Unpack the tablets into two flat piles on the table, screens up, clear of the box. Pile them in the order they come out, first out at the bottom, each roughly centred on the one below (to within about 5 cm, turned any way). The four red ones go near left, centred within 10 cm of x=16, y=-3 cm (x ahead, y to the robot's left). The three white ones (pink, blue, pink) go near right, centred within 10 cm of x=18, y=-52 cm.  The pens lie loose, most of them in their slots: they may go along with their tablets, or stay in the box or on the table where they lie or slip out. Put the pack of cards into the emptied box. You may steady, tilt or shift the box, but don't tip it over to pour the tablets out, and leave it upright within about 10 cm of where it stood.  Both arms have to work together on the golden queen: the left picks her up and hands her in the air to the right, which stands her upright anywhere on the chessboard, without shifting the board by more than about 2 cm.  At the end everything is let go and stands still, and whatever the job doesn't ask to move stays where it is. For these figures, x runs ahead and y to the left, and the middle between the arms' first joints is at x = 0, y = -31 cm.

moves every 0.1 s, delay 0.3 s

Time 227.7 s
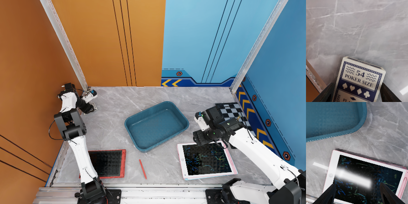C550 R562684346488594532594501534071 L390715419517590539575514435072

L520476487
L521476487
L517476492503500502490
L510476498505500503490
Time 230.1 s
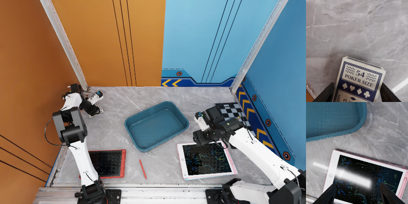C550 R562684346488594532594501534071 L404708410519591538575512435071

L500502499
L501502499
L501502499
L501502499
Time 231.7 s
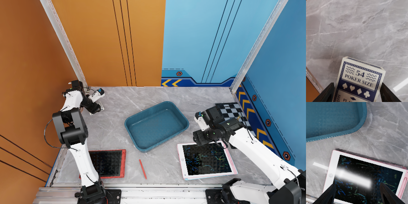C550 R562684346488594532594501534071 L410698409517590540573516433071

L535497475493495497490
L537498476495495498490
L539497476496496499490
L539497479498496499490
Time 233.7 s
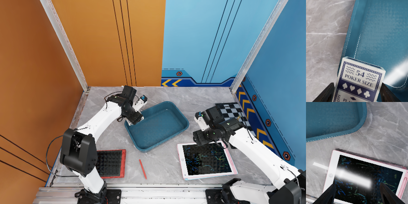C550 R562684346488594532594501534071 L477683379520591537571513430071

L526522491501493500490
L515533496500493500490
L506543503501494500490
L501552506500494501490
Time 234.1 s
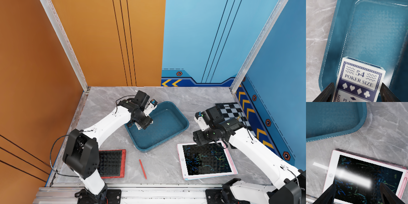C550 R562684346488594532594501534071 L491685372520591537571512430071

L500553508500495501490
L501547509501496500490
L501539510503496500490
L501533509503497500490
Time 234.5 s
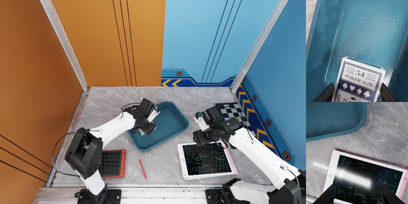C550 R562684346488594532594501534071 L493697370519591536572512432071

L501529508502497500490
L499522507501497500490
L499521505501497501490
L498521503500497501490
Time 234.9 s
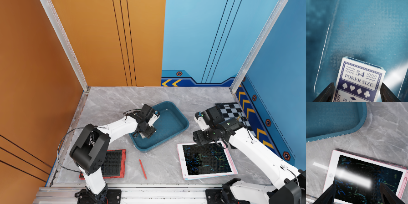C550 R562684346488594532594501534071 L493706372520591537572512432071

L497523501500497501490
L496524500499497502490
L496523500499497502490
L496522501499497502490
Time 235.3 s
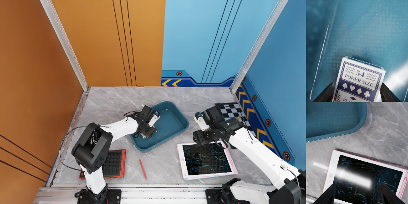C550 R562684346488594532594501534071 L494708373521590539573512432071

L496520501499497502490
L496518500499497502518
L495515500499497502518
L495515499499497502513
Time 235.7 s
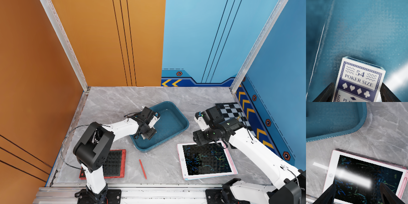C550 R562684346488594532594501534071 L494711373521590539573512432071

L494516498498497502500
L494516497497497503500
L494515497497497503500
L495511497498498502500
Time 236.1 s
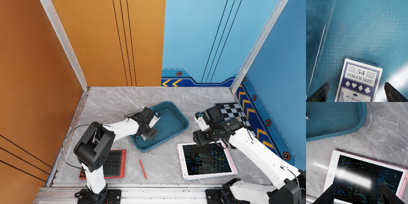C550 R562684346488594532594501534071 L495711374522589540573513433087

L497505498
hold
hold
hold
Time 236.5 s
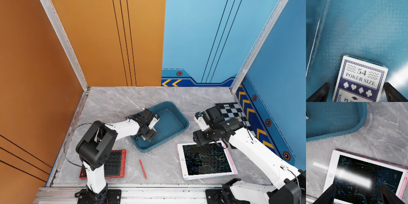C550 R562684346488594532594501534071 L493715373519590539574513434087

L499494499
L499488499
L498472496
L497455494
L498440494
L500430497502500498500
L498430495
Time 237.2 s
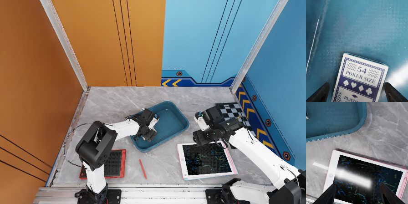C550 R562684346488594532594501534071 L492714372517591537574513434087

L496436490
L495456489
L495473490
L497486492
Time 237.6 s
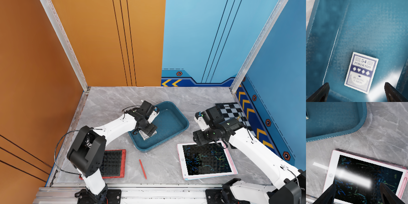C550 R562684346488594532594501534071 L493696372519590539575513435087

L499489495
L501487498
L502486500
L502485501503501498500
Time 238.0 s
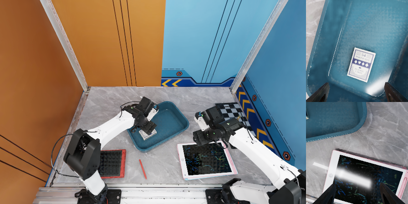C550 R562684346488594532594501534071 L491690370517592537575512435087

L503486502503501498500
L502491501
L502497501
hold
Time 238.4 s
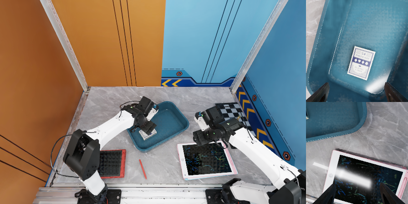C550 R562684346488594532594501534071 L491688369517591537575513435087

L501502499
L501502500
L501502500
hold
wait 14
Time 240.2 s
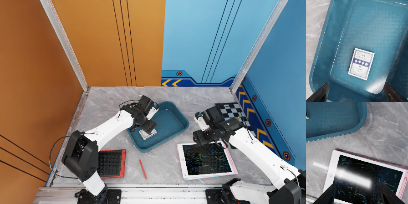C550 R562684346488594532594501534071 L491687370518591538574513434087

hold
hold
hold
hold
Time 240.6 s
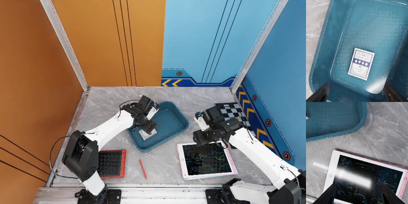C550 R562684346488594532594501534071 L491687370518591538574513434087

done
